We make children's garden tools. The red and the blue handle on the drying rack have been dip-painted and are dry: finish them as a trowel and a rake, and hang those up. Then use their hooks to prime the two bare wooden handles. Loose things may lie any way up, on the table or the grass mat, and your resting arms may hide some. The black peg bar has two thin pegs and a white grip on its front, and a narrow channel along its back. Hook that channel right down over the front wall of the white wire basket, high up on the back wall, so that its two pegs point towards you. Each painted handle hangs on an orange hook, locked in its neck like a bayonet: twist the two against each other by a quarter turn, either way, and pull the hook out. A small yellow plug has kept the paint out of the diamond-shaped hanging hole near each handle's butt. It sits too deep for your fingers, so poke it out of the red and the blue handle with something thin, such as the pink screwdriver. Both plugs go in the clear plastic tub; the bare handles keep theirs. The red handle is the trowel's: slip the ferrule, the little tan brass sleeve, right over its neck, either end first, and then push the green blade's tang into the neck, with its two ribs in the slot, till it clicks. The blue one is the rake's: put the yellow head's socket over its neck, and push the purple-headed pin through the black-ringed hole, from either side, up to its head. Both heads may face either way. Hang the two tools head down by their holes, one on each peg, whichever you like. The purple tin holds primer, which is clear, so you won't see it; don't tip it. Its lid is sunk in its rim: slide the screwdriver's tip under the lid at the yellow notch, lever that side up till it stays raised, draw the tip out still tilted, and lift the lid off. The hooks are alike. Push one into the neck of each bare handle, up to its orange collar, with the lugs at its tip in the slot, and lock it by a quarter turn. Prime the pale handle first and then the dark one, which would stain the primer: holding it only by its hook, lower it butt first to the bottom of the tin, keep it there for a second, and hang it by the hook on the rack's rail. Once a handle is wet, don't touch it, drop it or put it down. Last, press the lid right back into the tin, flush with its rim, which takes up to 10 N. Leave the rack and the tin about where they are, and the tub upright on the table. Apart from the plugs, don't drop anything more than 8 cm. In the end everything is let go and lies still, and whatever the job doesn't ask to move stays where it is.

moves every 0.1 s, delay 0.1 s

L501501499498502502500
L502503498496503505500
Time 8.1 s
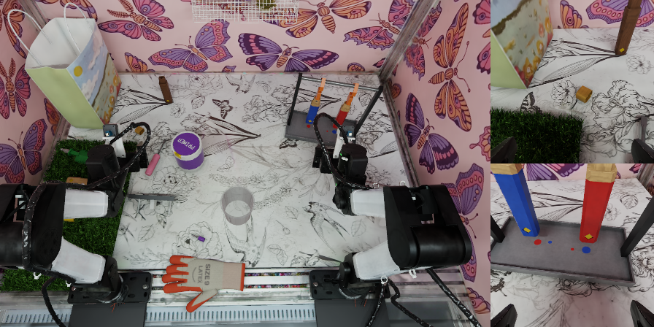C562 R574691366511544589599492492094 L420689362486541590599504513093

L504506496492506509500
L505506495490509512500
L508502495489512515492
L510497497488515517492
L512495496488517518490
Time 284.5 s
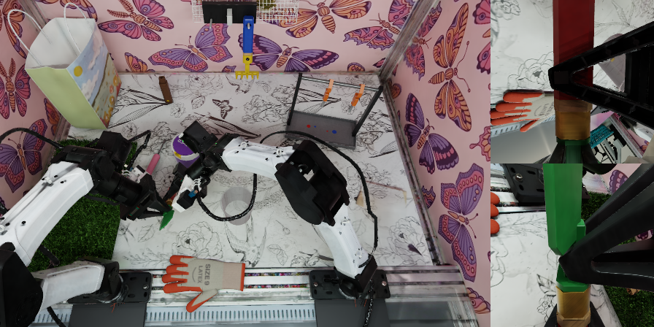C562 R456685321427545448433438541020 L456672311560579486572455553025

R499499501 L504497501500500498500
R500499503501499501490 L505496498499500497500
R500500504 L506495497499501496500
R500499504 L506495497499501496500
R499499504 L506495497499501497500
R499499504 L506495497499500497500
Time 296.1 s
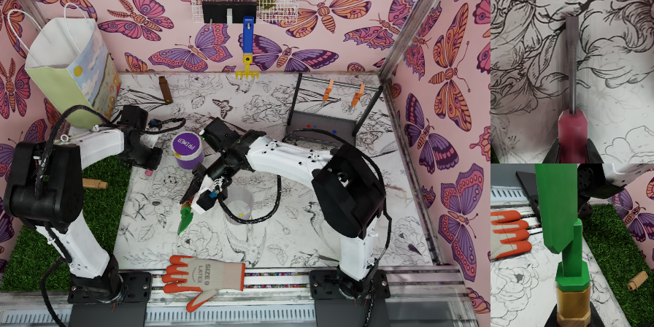C562 R470675317425544450434443548020 L436703356505598521597500476019

R503471521487519508490 L512449488505486490490
R502468523486519509490 L516449481507482487490
R501467524486519510490 L518456472506481485490
R498472519490514509490 L514471475502484488490
R499471519491514510490 L514473475502484487490
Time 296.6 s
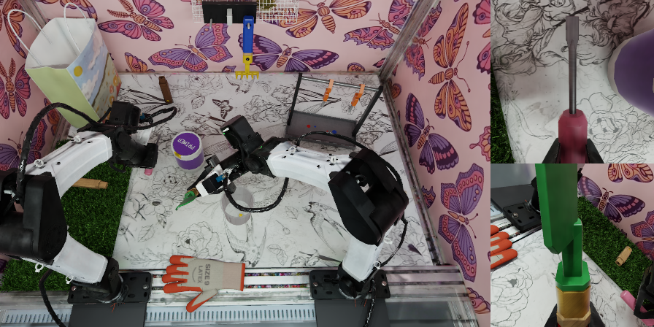C562 R474670324413532463452452573020 L440687348513595529599488492019

R499469521492514511490 L517471476503482485490
R500473517495511510490 L514476479503486488490
R499470519496512511490 L518472479504486486490
R499468519496513512490 L520473478504485484490
R499471516497511511490 L518479480503488486490
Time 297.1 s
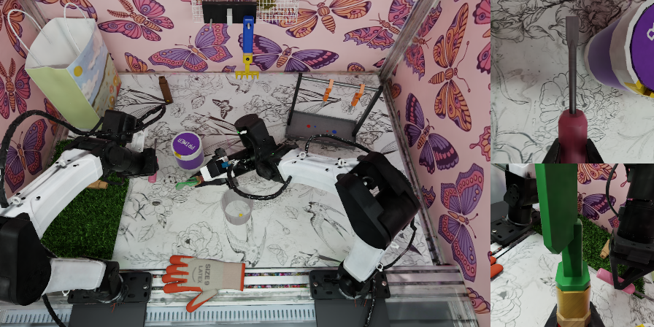C562 R476666328406522473467461586020 L445680340522591534596474508019

R500469518496513512490 L522477479503488484490
R501467519496515513490 L526477479503489482490
R502470517497514511490 L524481480502491483490
R506469516495515511490 L526478481503491481490
R510468514492516511490 L529478481503491479490
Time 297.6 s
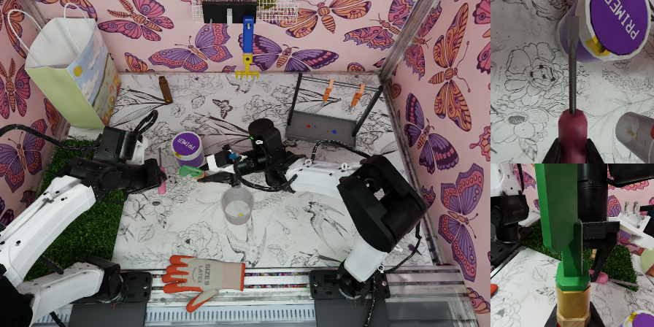C562 R478662331402511483480470593020 L453674331534586539589457517019

R510472512493515510490 L527481482502493482490
R513473510491515510490 L530479482502494480490
R517473508489515510490 L531478482502494478490
R516475507491513509490 L526481485502495481490
R518475506489513510490 L528478483502496479490
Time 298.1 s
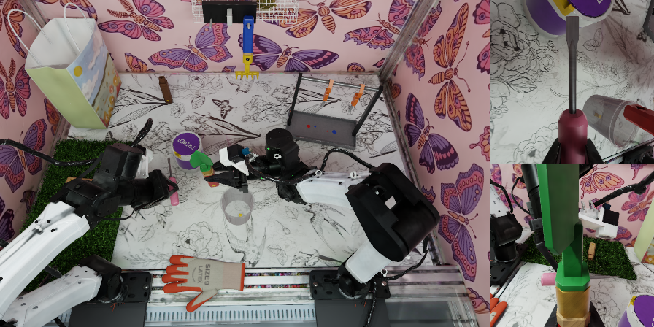C562 R485660329400505493493490599020 L462670320550578539577440521019

R520475504488514511490 L531476484501496476490
R518479504491512509490 L526479487502497480490
R520478504489513510490 L527477485501498478490
R523478504488513511490 L530474484501498476490
R519481505491512510490 L524477488501499480490
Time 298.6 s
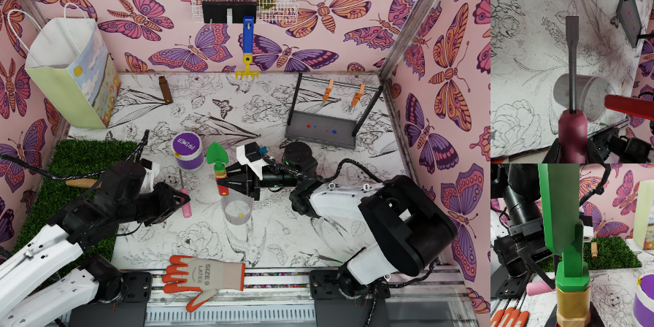C562 R493659326400499502502511599020 L470667312565567537562426524019

R519483504491512510490 L526474486500500477490
R520483504491512510490 L528470487500499475490
R521487503492512509490 L533470479499502472490
R519486504494511509490 L535467476498504470490
R513485506498510508490 L534462479498503469490
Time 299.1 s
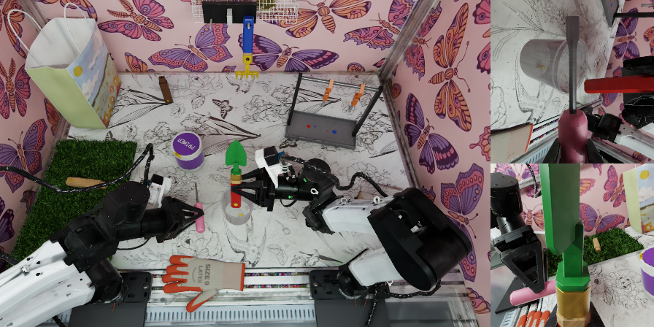C562 R501661322401497510509530595020 L479665301580551530545415527019

R511485507500510507490 L535461478497505468490
R507484508503509507490 L533464479496506471490
R504483510505508506490 L530466482496505473490
R503484511506507506490 L527466485496505476490
R502485511507507505490 L524468486497506477490
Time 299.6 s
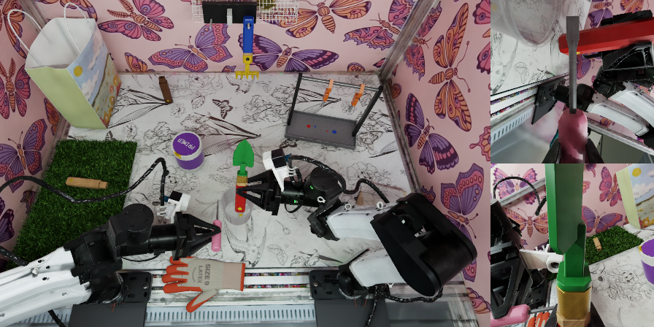C562 R503661321401495513510536593020 L488662291593533516526409532019

R502485511507507505490 L520470489498505479490
R501486510507507505490 L518472489499506481490
R501488509506506504490 L513472492500505484490
R501491507504504503490 L509474499501503487490
R501495504502503502490 L506478503502502489490
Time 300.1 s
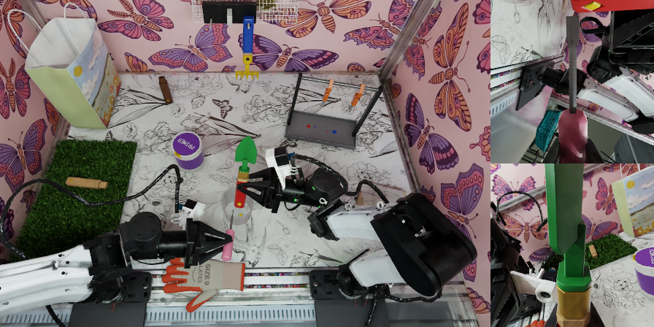C562 R504659323402491517513533594020 L493662288597524509519409537019

R500497502 L505483505502502491490
L503485506502501492490
L502487507502500493490
L502487506502500494490
L501486507503499494490
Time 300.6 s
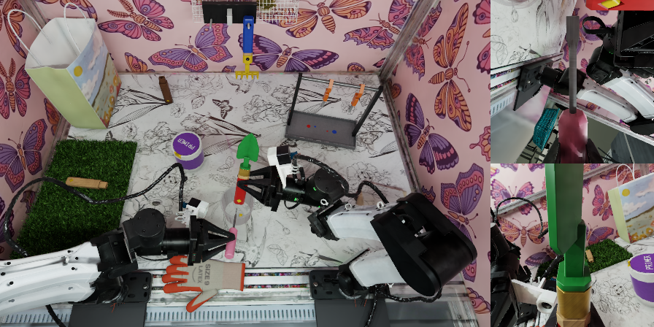C562 R504658324402489520515531594020 L494663290597523507519410539019

L501484505503499494490
L501482504503500493490
L502482503503500493490
L502482503503500493490
L502483502503500494490
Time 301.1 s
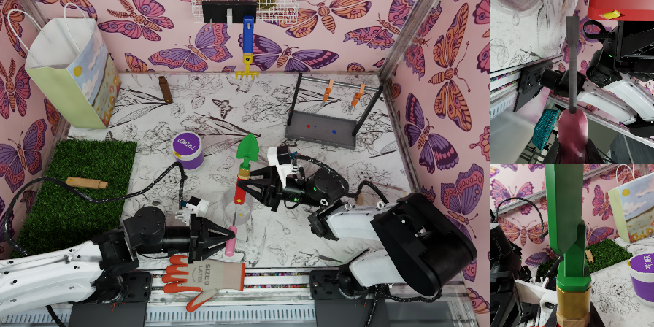C562 R504658324402489520515531594020 L494664291597523508519410539019

L502482502503500494490
L501484502503500494490
L501486501503500495490
L501489501502500496490
L501494500
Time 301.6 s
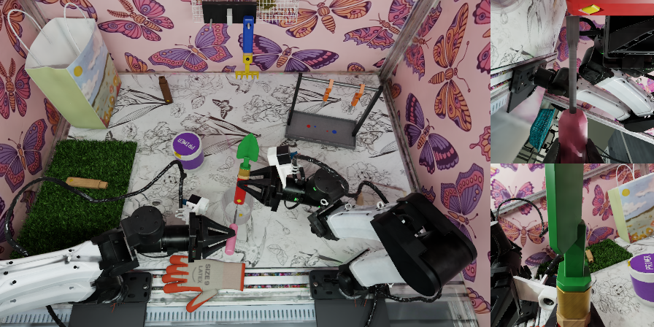C562 R504658324402490520515531594020 L494660291598518508514408537020

L501497500
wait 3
L501498501
L502497502500501499490
L502498504
L502499506
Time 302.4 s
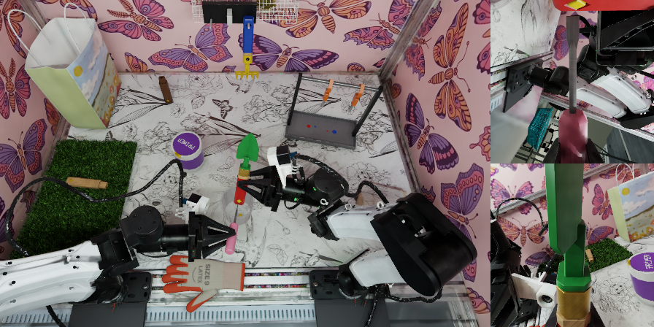C562 R504658324402490520516531594020 L495660291598517508513408536020

L502499504
L502497502
L501497501
L501498501
L501499501
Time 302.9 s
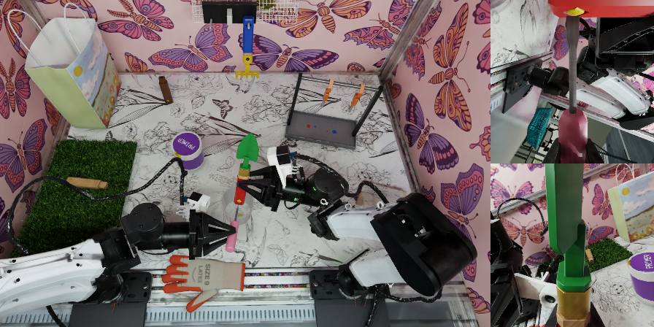C562 R504658324402490520516531594020 L495660292598517507513408537020

hold
hold
hold
hold
hold
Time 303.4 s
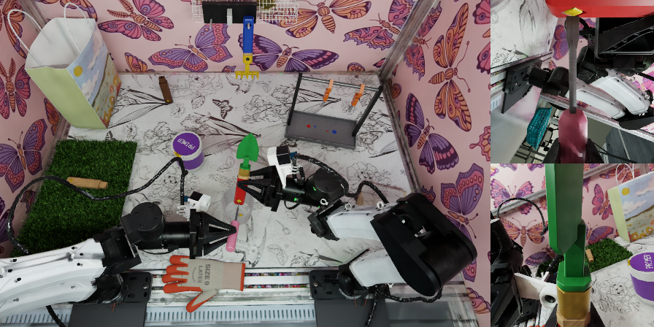C562 R504658324402490520516531594020 L495660292598516507513408537020

hold
L500501503
L500502506
L501503508
L501501504
L500501502
hold
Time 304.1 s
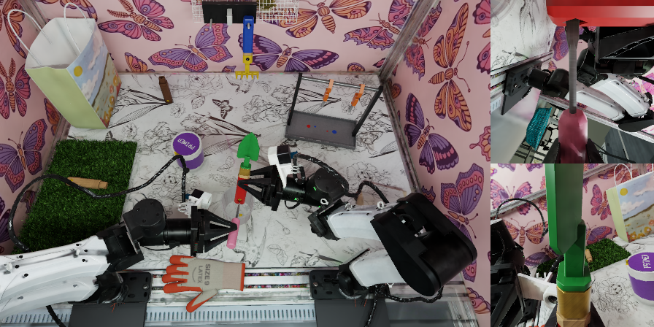C562 R504658324403490520516532593020 L495660294598516506513408537020

hold
hold
L499501502
hold
hold
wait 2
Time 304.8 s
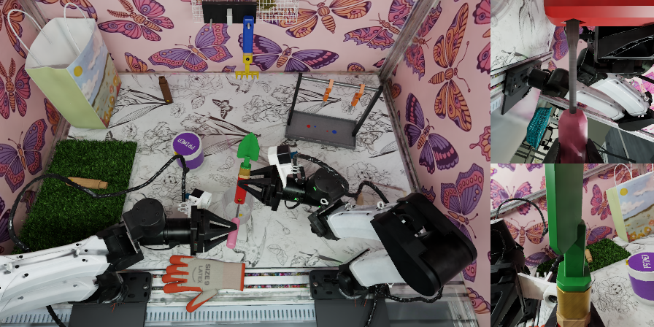C562 R504658324403490520516532593020 L495660294599516506513408537020

hold
R499500499501499500490 L500501500
R499500498 L500502499500498501490
R499500497500498500490 L499503503
R498500496 L499504506500497501490
R498499496 L499504507
R499499496 L499504508
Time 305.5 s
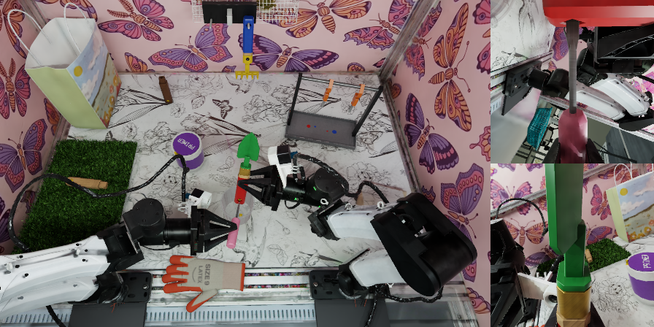C562 R504658324403490520516531594020 L495660295598516507513408536020

R499500497 L500504509
R499500497 L500505509
R499499497 L500504508
R499499498 L500502506
L500502506
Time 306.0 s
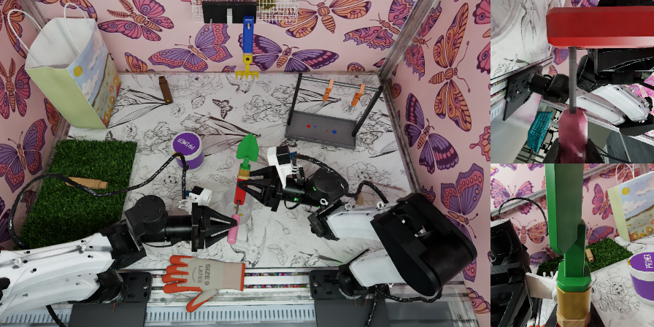C562 R504658324402490519515531594020 L495662297598517508513408536020

L501502507
L501501506
L500500504
R501500501 L501499500
R501499503501501500490 L501498497499501499490
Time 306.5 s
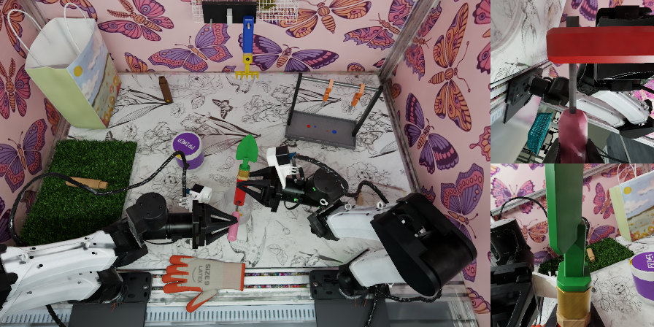C562 R504658323402490519515531594020 L495662299598517508513408536020

R502500503 L502498497
R502500504 L502498496499502499490
R501500504 L502497496
R501500503 L502497496
R501500503 L502498497
R501499504 L502497497
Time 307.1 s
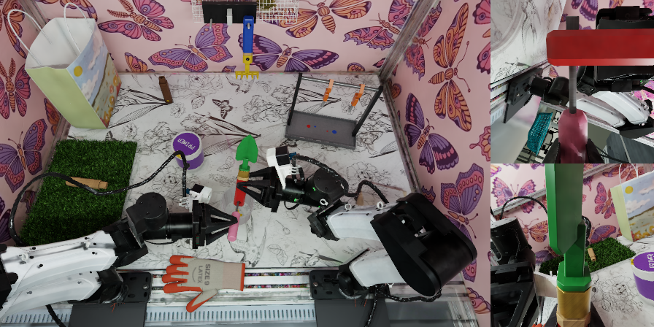C562 R504658323402490518514531594020 L495662299598517508513408536020

R501500504 L502498497
R501500504 L501497497
R501500504 L501497498
R500500503 L501498499
R500500503 L501498499
R500501503 L501498499
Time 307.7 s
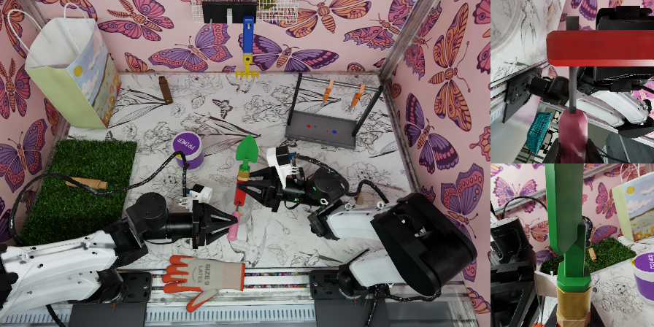C562 R504658323402490517513531594020 L495662299598516508512408537020

R500501503
R500500502
hold
hold
hold
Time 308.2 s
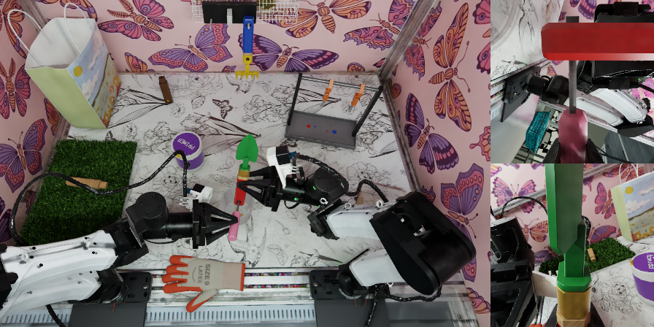C562 R504658323402490518514531594020 L496661299598516508512408537020

hold
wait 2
L499502499
L499501495
R500500500 L498499491
L498498489
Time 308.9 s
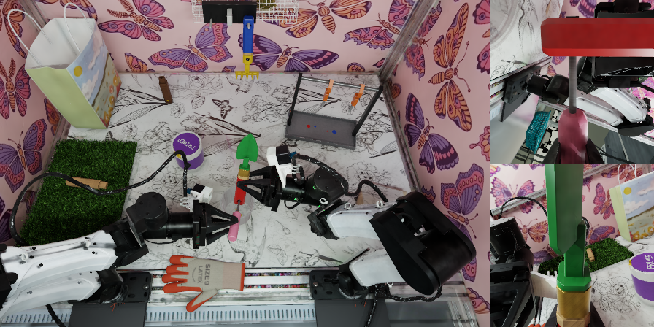C562 R504658324402490518514531594020 L496661298598516507512408537020

R500500499 L497497489
L497498489
L496498489
L496499489
L496499490
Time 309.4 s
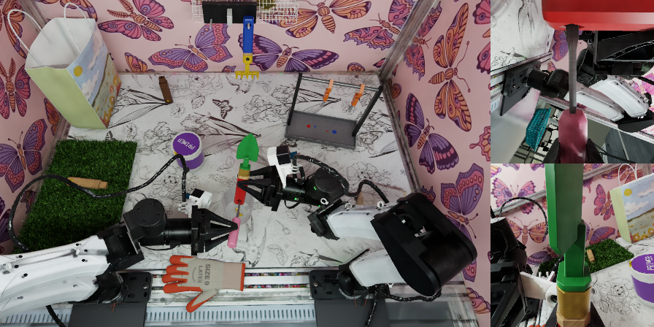C562 R504657324402490518514530594020 L495659293598516507513408537020

L497500492
L496503493
L495507495499497503490
L495509496498497504490
L495512500497496504490
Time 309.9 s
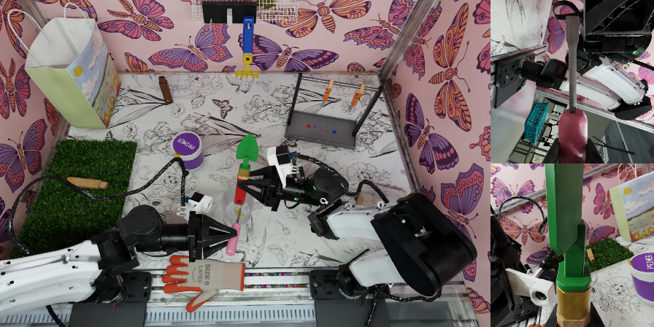C562 R504658324402490518514531594020 L495655289599512504510406534020

L496514503497496505490
L496515503497496504490
L497514502497497504490
L497513502497497504490
L497512502498498503490
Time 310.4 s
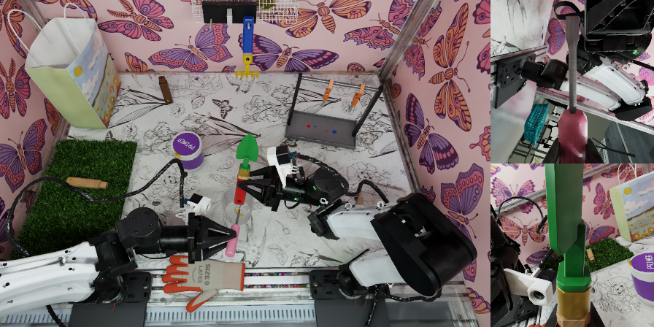C562 R504658324402490518514531594020 L495656289599514506511407535020

L497510501498499503490
L498506500
hold
hold
hold
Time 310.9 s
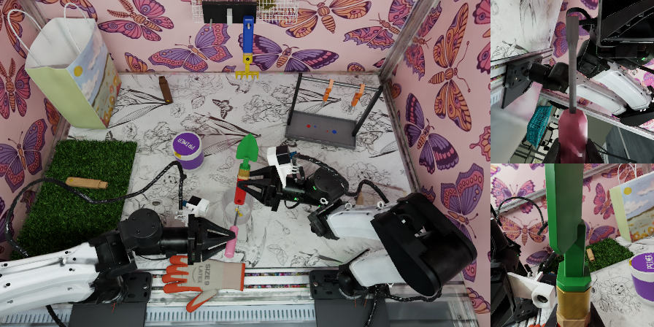C562 R504658324402490518514531594020 L494659289598517507513408537020

L499500500499499502490
L498502499498499504490
L496497494500500506490
L496491490502502507490
R500501500498500499490 L491488491507504510490
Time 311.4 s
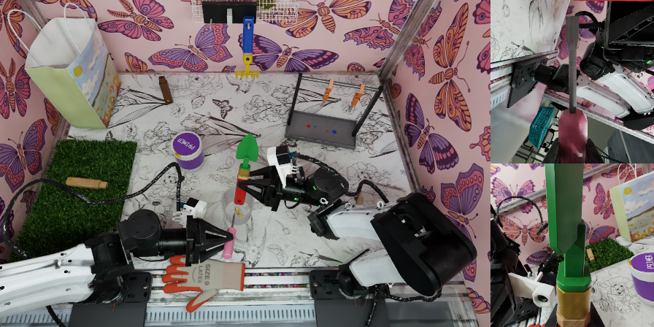C562 R504658324402490518514531594020 L493659287597522507517409538020

R499502500496500497490 L486491496511505513490
R499496501495500497490 L479502500513506518490
R499487501494500496490 L475511503515506521490
R499471503497501498490 L474514504515507523490
R499460503499501500490 L474516505515509524490
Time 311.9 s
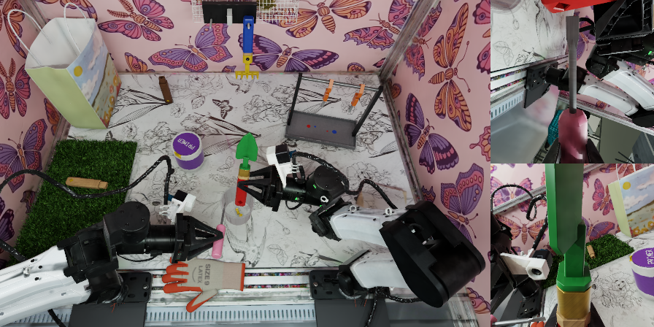C562 R504655323402493519515533593020 L487656289593535510532408524020

R499471504 L481512502511508518490
R499478503498500499490 L481511504511509518490
R499480502498500499490 L480513506512510520490
R499478500 L476511513513510523490
R500475499502500501490 L475510515514511524490
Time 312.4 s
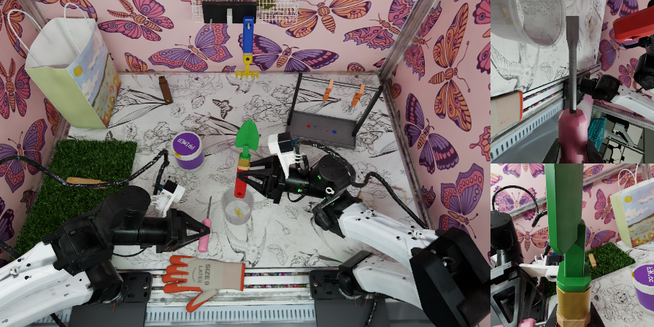C562 R504644324402491519515532594020 L480660294582556513555417509020

R500483500 L473512515513513524490
R500490501 L472513515512514525490
R499493501 L469513517511514525490
R499491501 L469512517511515526490
R500490501 L467511519510516526490
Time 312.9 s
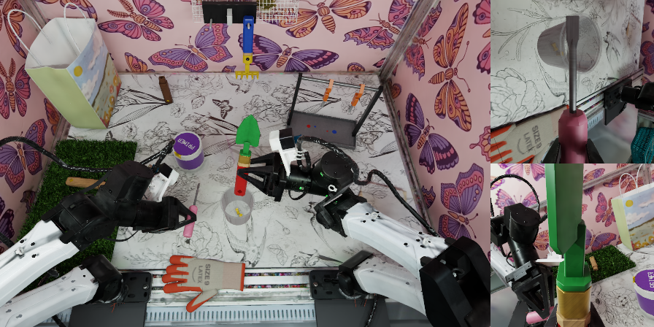C562 R504643324402492519515532594020 L471664302563576515577437493020

R500489501 L466510520509517526490
R500490500 L464509521508517526490
R500493500 L463509521507518526490
R500498500 L461508521506519526490
L460508523504519526490
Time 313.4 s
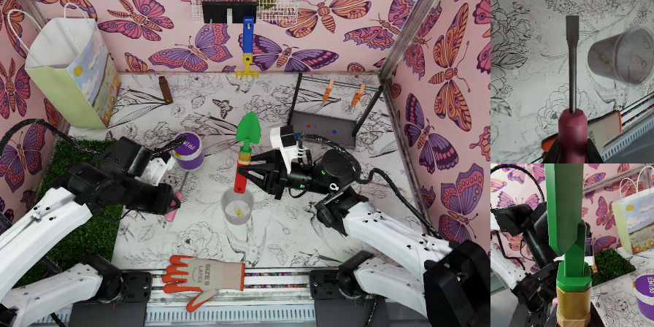C562 R504640324402491519515531594020 L460669313540591515590465475020

L459508523503519526490
L459507523501520526490
L461506522500519524490
L465504520499517521490
L475503512498513515490
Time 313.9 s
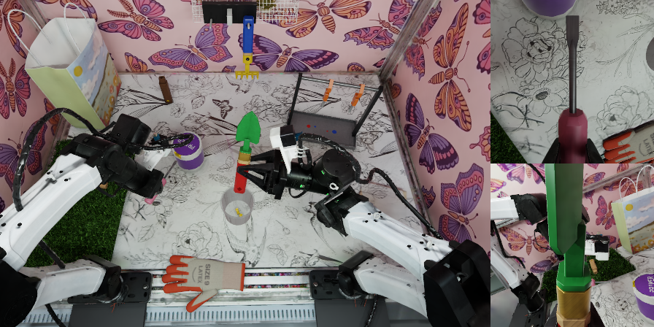C562 R504640324402491519516531594020 L448672324515598515590492458020

L481501511498510511490
L485500511498507508490
L488500511499505506490
L494503508498503504490
L499505506498503503490
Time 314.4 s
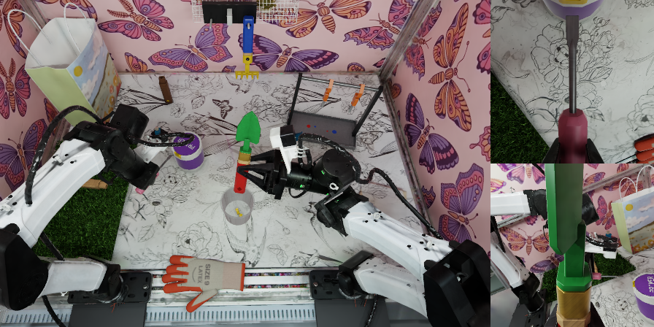C562 R504640324402491519516531594020 L444673329507599514588501452020

L502506506498502502490
L503506506498502502490
L503504505
L503505504498502501490
L503506503497502501490
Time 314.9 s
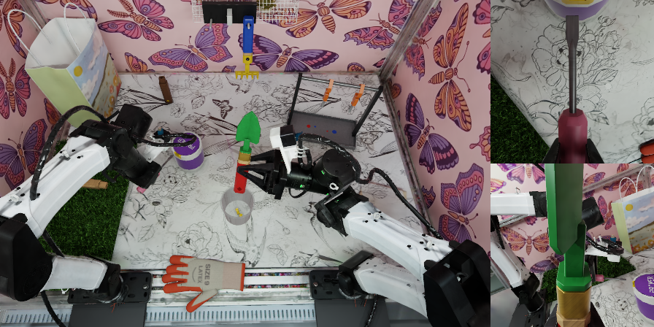C562 R504640324402491519516531594020 L444676330506599513587501451020

L502506502497502501490
L502504501497502501490
L502502500
hold
hold
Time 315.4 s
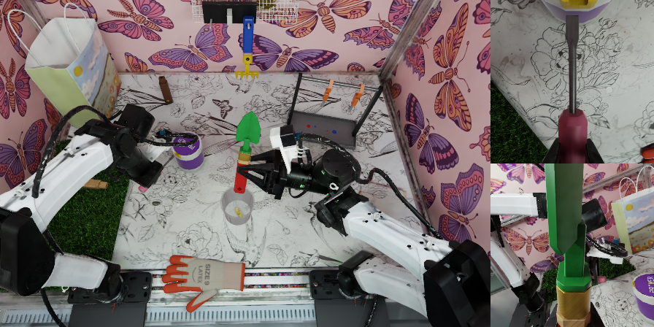C562 R504640324402491519516531594020 L445677331505599512587501451020

hold
hold
hold
L500498499
L499499498
